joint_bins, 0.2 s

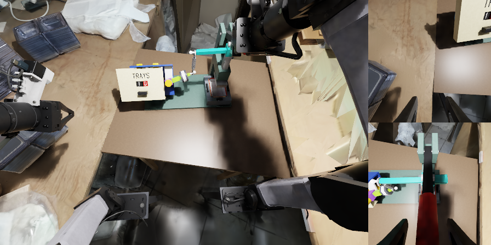R joints 14 90 110 -75 8 11, 362 -165 314, 57 0 -82, 0 -100 0, 53. L joints 32 65 71 -70 20 36, 241 317 226, 52 -7 -85, -14 -99 0, 38. Camera 32 10 599, 41 -4 -91, -6 -100 1

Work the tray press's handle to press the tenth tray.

128 127 126 130 128 128 151 128 128 128 128 128 128 104
